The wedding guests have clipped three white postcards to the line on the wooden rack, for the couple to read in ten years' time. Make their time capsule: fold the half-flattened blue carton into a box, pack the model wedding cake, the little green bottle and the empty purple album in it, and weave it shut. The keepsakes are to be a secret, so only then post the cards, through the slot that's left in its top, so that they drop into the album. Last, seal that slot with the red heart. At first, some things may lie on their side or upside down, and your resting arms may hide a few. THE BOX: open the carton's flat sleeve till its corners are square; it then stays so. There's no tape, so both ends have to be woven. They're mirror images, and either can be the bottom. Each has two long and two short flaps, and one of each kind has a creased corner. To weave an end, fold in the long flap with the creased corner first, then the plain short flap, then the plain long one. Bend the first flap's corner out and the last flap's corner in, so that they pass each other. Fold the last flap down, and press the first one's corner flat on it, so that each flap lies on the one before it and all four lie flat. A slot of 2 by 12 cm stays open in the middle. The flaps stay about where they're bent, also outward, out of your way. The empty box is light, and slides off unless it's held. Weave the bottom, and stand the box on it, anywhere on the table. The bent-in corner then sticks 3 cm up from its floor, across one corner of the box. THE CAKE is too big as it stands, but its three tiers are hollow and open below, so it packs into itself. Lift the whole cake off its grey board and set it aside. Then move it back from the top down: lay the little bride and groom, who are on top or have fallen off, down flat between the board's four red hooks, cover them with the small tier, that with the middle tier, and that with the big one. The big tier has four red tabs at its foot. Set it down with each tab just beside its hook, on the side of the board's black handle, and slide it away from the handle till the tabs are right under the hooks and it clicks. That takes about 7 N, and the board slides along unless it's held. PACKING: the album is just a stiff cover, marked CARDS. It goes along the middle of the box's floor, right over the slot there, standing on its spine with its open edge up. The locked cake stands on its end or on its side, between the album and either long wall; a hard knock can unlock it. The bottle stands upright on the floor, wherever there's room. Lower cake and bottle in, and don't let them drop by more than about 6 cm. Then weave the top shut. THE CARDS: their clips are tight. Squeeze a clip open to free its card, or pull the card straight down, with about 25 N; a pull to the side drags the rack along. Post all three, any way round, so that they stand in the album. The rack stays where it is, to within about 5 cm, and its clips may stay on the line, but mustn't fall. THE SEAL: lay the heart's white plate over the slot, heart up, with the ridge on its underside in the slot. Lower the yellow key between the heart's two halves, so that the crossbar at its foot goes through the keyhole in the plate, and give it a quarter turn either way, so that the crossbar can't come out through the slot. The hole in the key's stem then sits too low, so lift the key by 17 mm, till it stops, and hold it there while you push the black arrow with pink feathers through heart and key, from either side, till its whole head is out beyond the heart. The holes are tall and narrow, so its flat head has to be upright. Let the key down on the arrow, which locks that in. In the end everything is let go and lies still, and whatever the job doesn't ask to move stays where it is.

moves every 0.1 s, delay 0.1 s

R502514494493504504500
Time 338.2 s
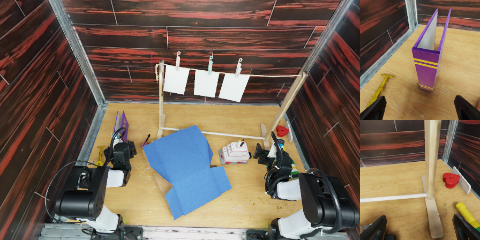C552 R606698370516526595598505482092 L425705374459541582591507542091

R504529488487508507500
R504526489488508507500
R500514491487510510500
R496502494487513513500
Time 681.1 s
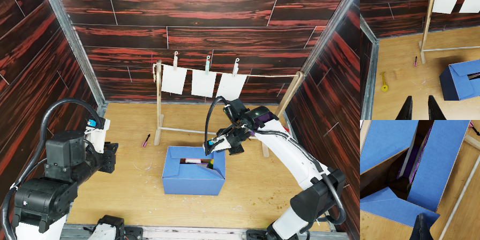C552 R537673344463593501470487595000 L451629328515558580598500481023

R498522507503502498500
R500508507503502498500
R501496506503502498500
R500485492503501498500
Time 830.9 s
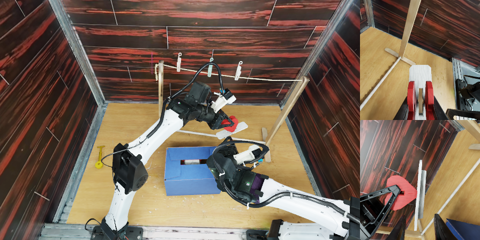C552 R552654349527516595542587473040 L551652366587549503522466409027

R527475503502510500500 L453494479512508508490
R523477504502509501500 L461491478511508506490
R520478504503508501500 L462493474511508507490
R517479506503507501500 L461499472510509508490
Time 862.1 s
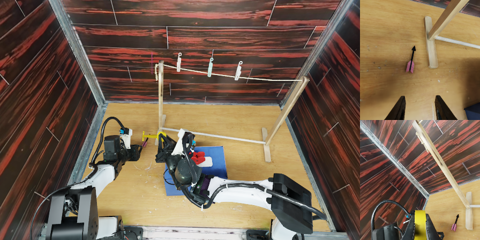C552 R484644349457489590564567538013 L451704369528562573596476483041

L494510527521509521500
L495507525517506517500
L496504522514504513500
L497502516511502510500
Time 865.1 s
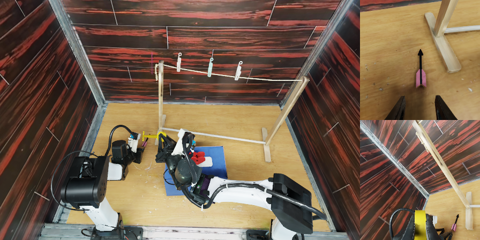C552 R484644349457489590564567538013 L451717379524556579596500471041

L505513515
L504508513
L503506513
L502506511
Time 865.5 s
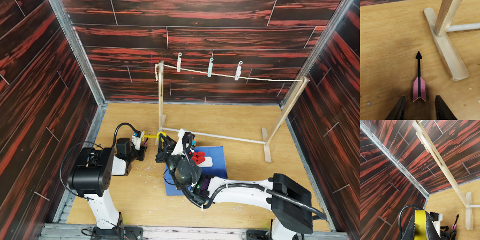C552 R484644349457489590564567538013 L453721383525557578595499470041

L502506509
L502506508
L501504505
L501505505
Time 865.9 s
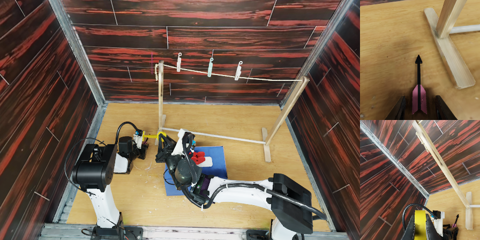C552 R484644349457489590564567538013 L454722386525557578596499470041

L501505506
L501505505
L500504502
L500502500
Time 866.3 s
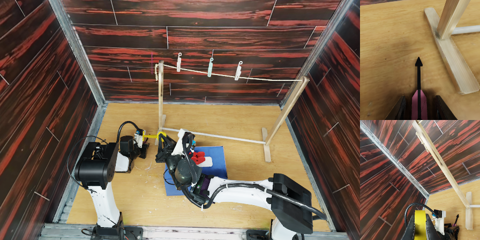C552 R484644349457489590564567538013 L454723387525557579596499471041

hold
L499502500
L499502500499499499500
L500502500500500500500
L500502500500500501493
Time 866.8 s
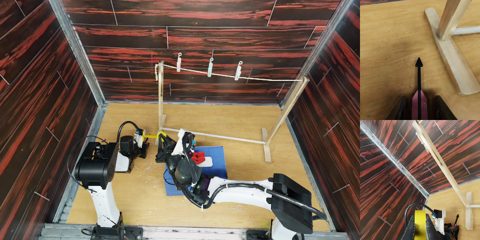C552 R484644349457489590564567538013 L454723387524557579596499471041

L500502500500500501493
L500501499500500501487
L500501499499501500487
L500501499499501500487
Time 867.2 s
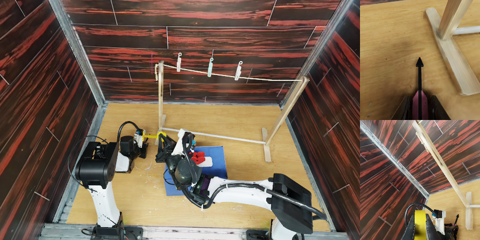C552 R484644349457489590564567538013 L454723387524557579596499472024

L500501499499501500487
L500501499499501500488
L500501499499501500490
L501501499499501500493
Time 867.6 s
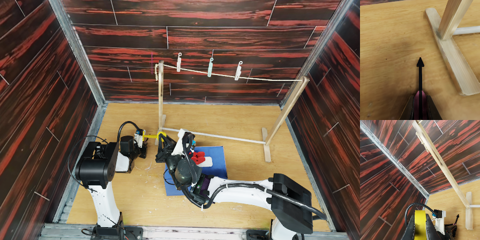C552 R484644349457489590564567538013 L454723387524557579596499471017

L501501499499501500493
L501501498
L501501498
L501501498
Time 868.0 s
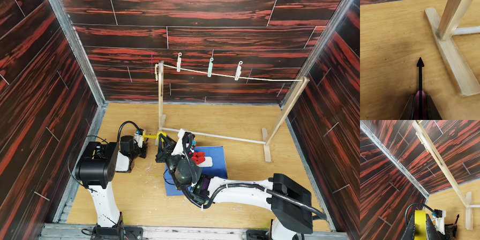C552 R484644349457489590564567538013 L454723387524557579596499471017

hold
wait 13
R499501499501497497490 L500499495497499499490
R497502497502494494490 L501497491495499498490
R499500495502491491490 L505484486497497491490
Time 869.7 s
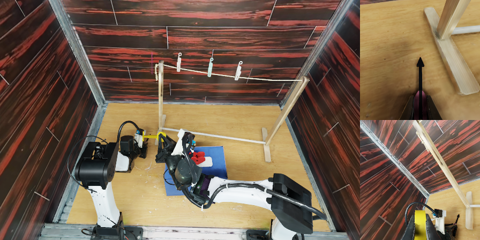C552 R484645349455490589564566540013 L454723386525558577596498471017

R502497495503489490490 L510472483500494485490
R503496496502491492490 L510471488503494485490
R502498494503489489490 L513468487505493483490
R500503492503486486490 L515470481505493481490
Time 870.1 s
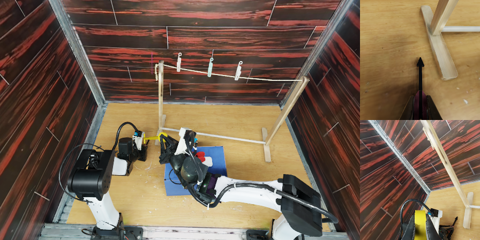C552 R485643348447491584564561547013 L457718379528559576596487475017

R500506492502486485490 L514473479504493481490
R504504492503485485490 L515470480505493480490
R505502491503483484490 L515467481505492479490
R505504491503485485490 L514471483505492481490
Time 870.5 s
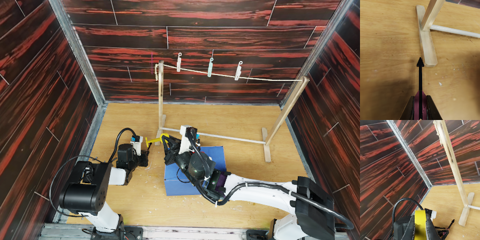C552 R487643346435497576564551557013 L461715368533557575594471482017

R506503490503484485490 L514471480504492480490
R507504488503483484490 L514473477502491478490
R506507490502485485490 L510477481501492481490
R509504490502484484490 L510475480500491480490
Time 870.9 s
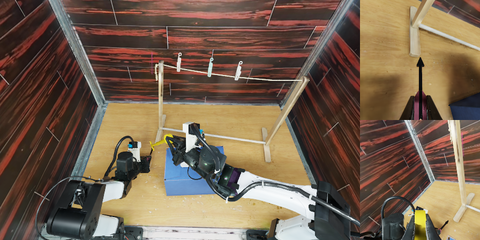C552 R491641344425503566561542567013 L466709357538552577588454487017

R509504488503481483490 L509476477498490479490
R506504490502485486490 L507481482499491483490
R507497489503483487490 L505478483499490482490
R508492487504481486490 L503477484498489480490
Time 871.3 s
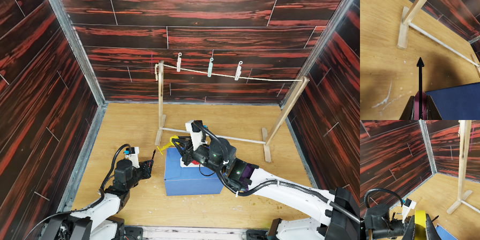C552 R495643343418514556557533575013 L469703350543547577580440492017

R512486486505479485490 L504466484500488477490
R516483486505479485490 L504458488503487475490
R510488486504483488490 L501470496501488481490
R509494485503482487490 L499470500501487481490
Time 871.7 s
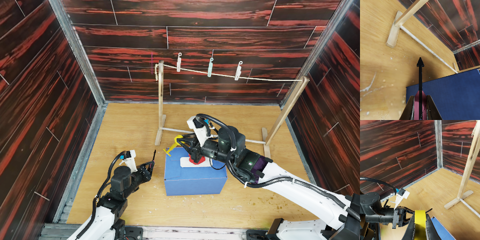C552 R500638340412522542547523585013 L472691343547534581565425494017

R510498486503482486490 L498463504502485480490
R509497488502484488490 L499460505505486482490
R512494489503483487490 L496449506508481482490
R513496487502481485490 L491446506508476482490
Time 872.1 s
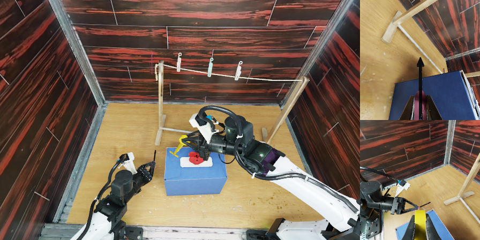C552 R503636337410531530536516592013 L474687342544531585555417502017

R516496487503479483490 L490450492507471483490
R517500487502478481490 L487455481507466484490
R512509486500483484490 L483467485505470487490
R511513486498484485490 L479473485504471488490
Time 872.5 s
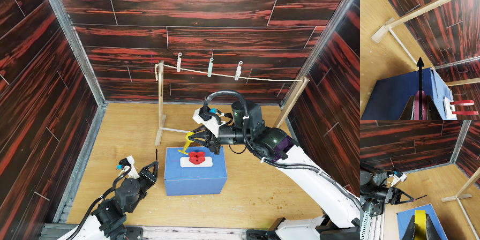C552 R508629336411541518522505597013 L480676333537523590545411505017

R511515486497485486490 L479477483504474488490
R512508489498485487490 L493476471505480487490
R510507492498488490490 L491477479505482487490
R510508490498488489490 L495478484504486487490
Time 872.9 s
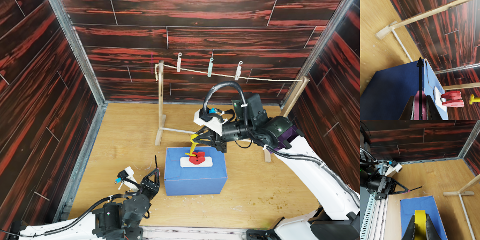C552 R512630334414551509512502599013 L481674324530522593540409508017

R510508490498487489490 L501480485503491487490
R511507491499486488490 L515479478502499486490
R510509491498488490490 L515481482502500487490
R507509495498491493490 L518481485502499488490
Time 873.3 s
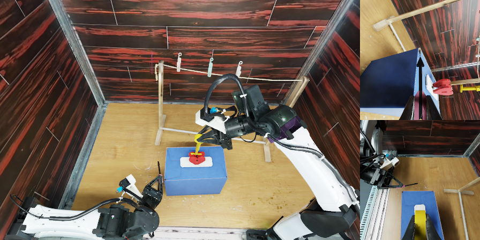C552 R515629333418558502502498600013 L486671317534520592535407508017

R503507500499493496490 L522481486502499488490
R499502506501494498490 L531478484501501489490
R497502507501495499490 L526479486501500489490
R497506504498496499490 L527480489501500488490
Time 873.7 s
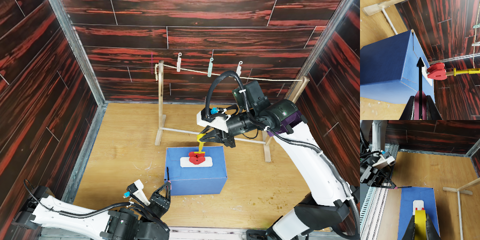C552 R516628334420560501497494600013 L495670311539520590535406506017

R499511500495497498490 L529482490501500488490
R499510499495498498490 L523483494501499489490
R498510499494498498490 L523482496500500489490
R498510499494498498490 L523482497500500490490
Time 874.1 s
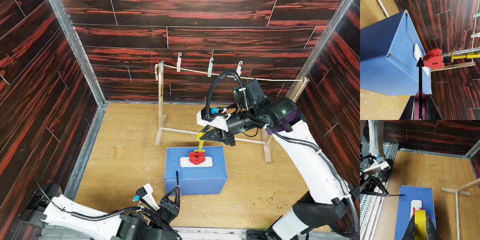C552 R516629334420560501496493600013 L502671308542520589533406506017

R497509499494498498490 L519483498500500491490
R497509500495498499490 L520485498500501492490
R497508500495499499490 L519486499500501491490
R498506500496499499490 L518486500500500492490
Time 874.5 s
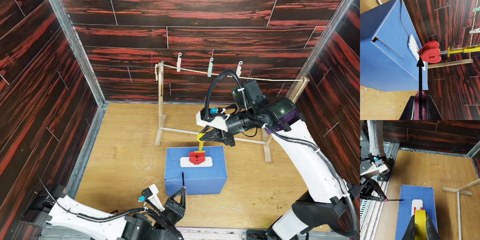C552 R516630334421561499495495600013 L507670307545519587530405505017

R499504499497499499490 L517488501499499493490
L515488502499499493490
L515487502499499492490
R500497499 L514487502500499492490
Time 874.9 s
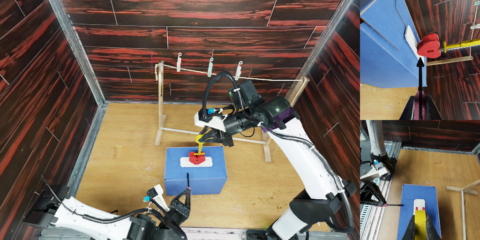C552 R515632334422562496495499600013 L511670306547520586529405506017

R500497500 L511487502500499493490
R500498500 L510488502500498494490
R500498500 L509489503500498495490
L508489503501497495490
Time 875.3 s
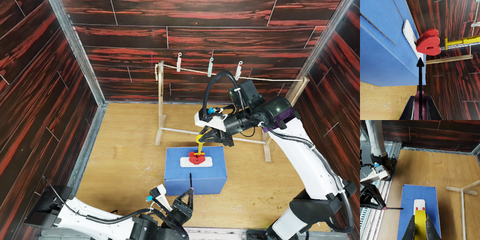C552 R515631334421562496494499600013 L513671306548520586529405506017

L506489503501497495490
L505487502500497494490
L504487503500497494490
L504487503500497494490
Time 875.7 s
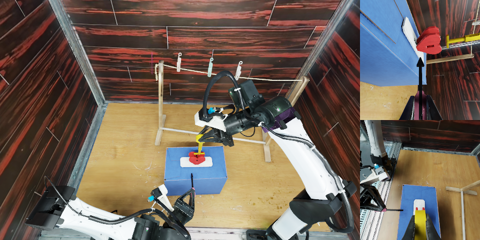C552 R515631334421562497494498600013 L514670306548520586529405505017

L503489503500497495490
L502490502500497495490
L501493502501498496490
L499496502501498497490
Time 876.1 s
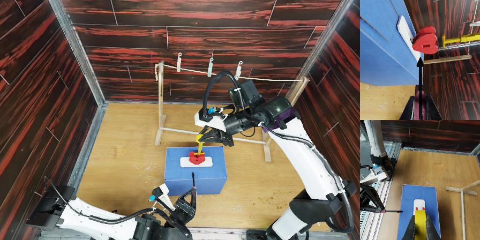C552 R515631334421562497494498600013 L515668307548518586526404506017

L498498502
L498501501
L498502500
L499503500
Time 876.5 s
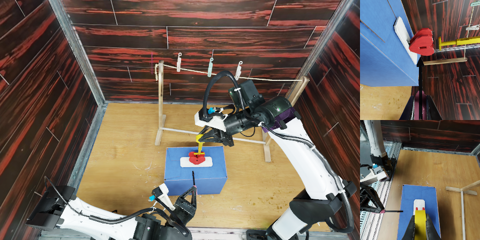C552 R515631334421562497494498600013 L515667307547517587523403506017

L499503500
L499503500
L499503500
L499503500
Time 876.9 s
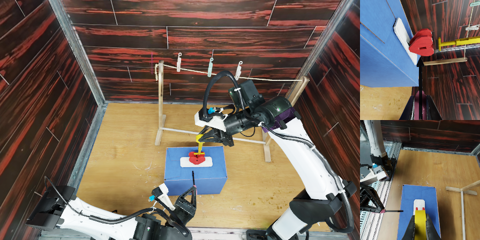C552 R515631334421562497494498600013 L514667307546517587524403506017

L500502499
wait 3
R499500501499500501490
R497500503497500502490
R496502505497501502490
R495503507497501501490
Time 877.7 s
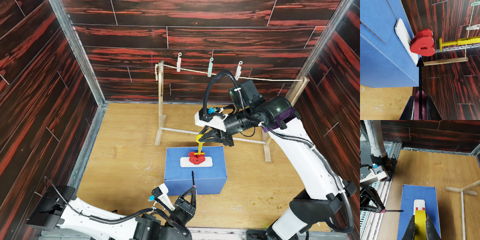C552 R515631334421561496494499600013 L514667307546517587525403506017

R495504506497501501490
R496505505496500500490
R496505504496500500490
R497505503497500500490
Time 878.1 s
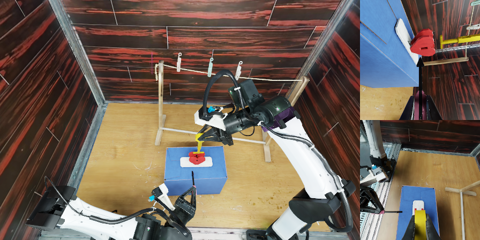C552 R515631335420560497495498600013 L514668307546517587525403505017

R498505502496500500490
R498505501497500500490
R498505502497500500490
R499505501
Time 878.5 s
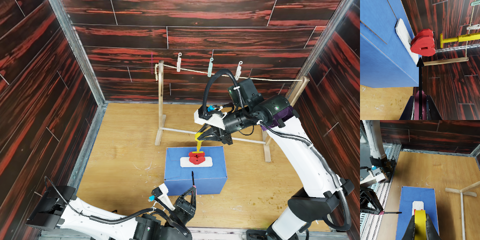C552 R514631335420560496494499600013 L514668307546517587525403506017

R499504501
R500503501
R500502500
hold
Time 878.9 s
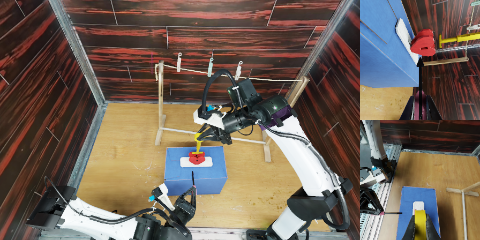C552 R514632335420560495495501600013 L514668307546517587525403506017

hold
hold
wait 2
R500502498
R500504497501500499490
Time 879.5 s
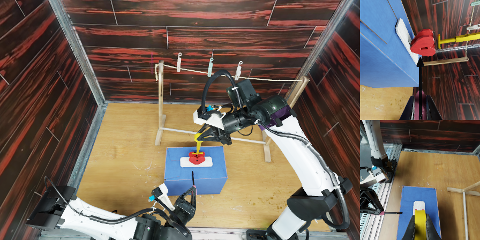C552 R514632336420560495495502600013 L514668307546517587525403506017

R500505494
R501501493503500499490
R502497494503501500490
R502495494504500500490
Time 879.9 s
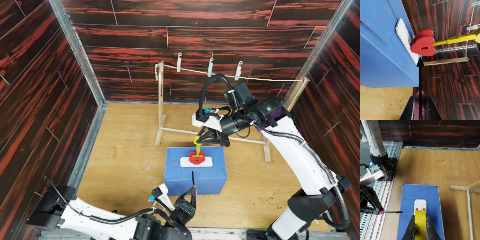C552 R514637336422562493495505600013 L514668307546517587525403506017

R503497495505501500490
R503498495505500500490
R503499495505501500490
R502498496505500501490
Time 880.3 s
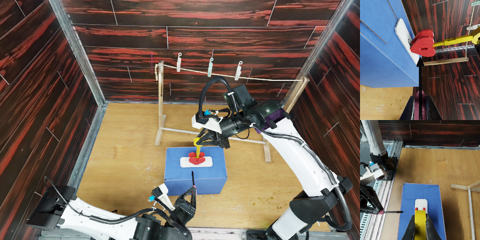C552 R514639335422562493495505600013 L514668307546517587525403506017

R502498496505500500490
R502498496505500500490
R502499496505500500490
R502500496505500500490
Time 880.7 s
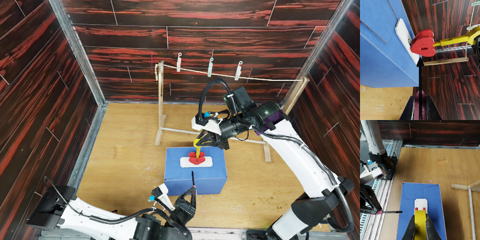C552 R514641335422562493495506600013 L514668307546517587525403506017

R502499496505500501490
R502499497505500501490
R502498496505500501490
R503497498505501501490
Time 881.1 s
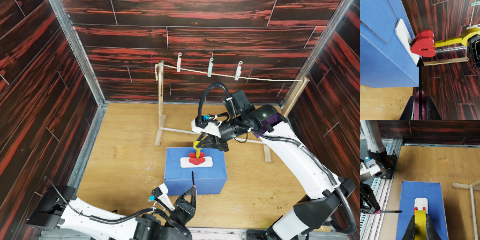C552 R514643335422562493495505600013 L514668307546517587525403506017

R504498499506501500490
R505498501506501500490
R506496502506501500490
R505495501505501500490
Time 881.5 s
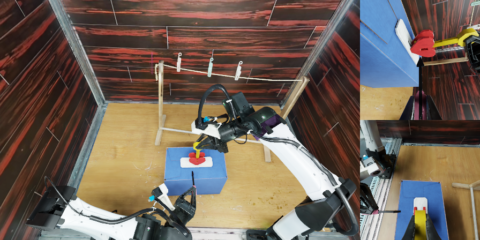C552 R514645335422562493495505600013 L514668307546517587525403506017

R504493499505500500490
R502491500505501501490
R500490501504501502490
R500490501504501502490
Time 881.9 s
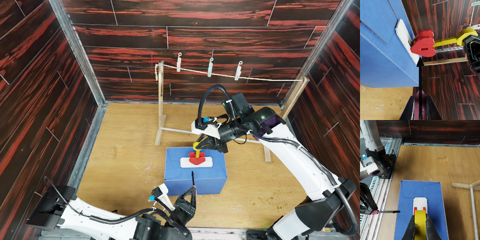C552 R514645335421562493495504600013 L514668307546517587525403506017

R501490500503500501490
R501491500503500501490
R502491499503500501490
R502491499
R502492499
R502492499
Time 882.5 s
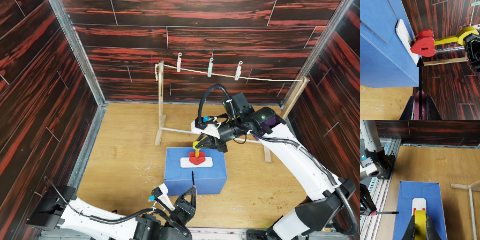C552 R514645336421561494495504600013 L514668307546517587525403506017

R502493499
R502495499
R502496499
R502498498
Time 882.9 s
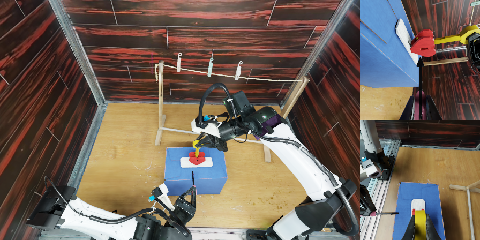C552 R514643336421561495495502600013 L514668307546517587525403506017

R501499499
hold
hold
hold
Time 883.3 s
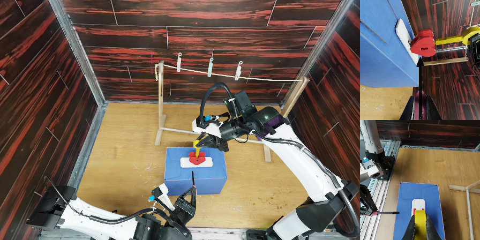C552 R514642336421561496495501600013 L514668307546517587525403506017

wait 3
R500502500
R501503500
R501503499
R501503499
R501503499
R501503499
R501503499
R501503499
hold
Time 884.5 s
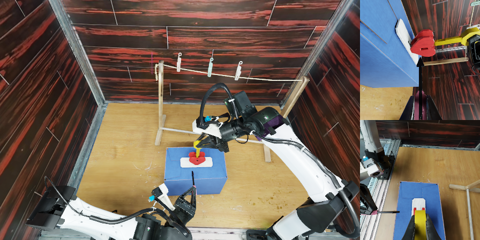C552 R514643335421561495495502600013 L514668307546517587525403506017

hold
hold
R499499502
hold
hold
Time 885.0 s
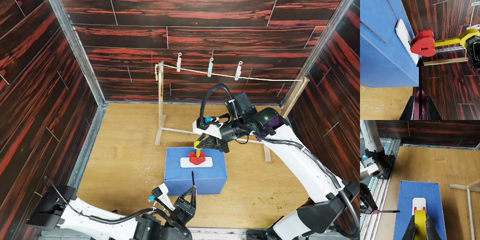C552 R515643335421561495495502600013 L514668307546517587525403506017

hold
hold
R500503500
R500506500
R500508500
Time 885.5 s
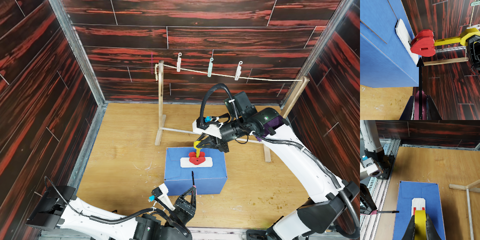C552 R514644335421561495495502600013 L514668307546517587525403506017

R500507500
R500506500
R500505499
R500506499
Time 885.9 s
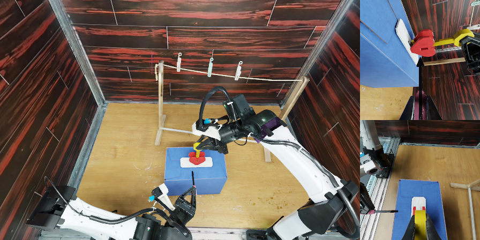C552 R515647335421561495496502600013 L514668307546517587525403506017

R499506500
R499506500
R499506500
R499507499
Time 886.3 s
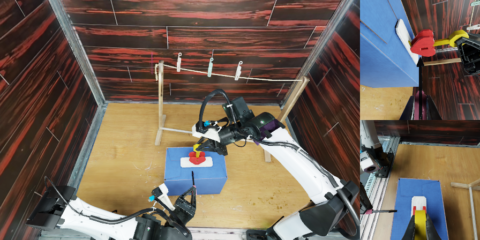C552 R514649336421561495496502600013 L514668307546517587525403506017

R500507499
R500507499
R499507499
R499506499
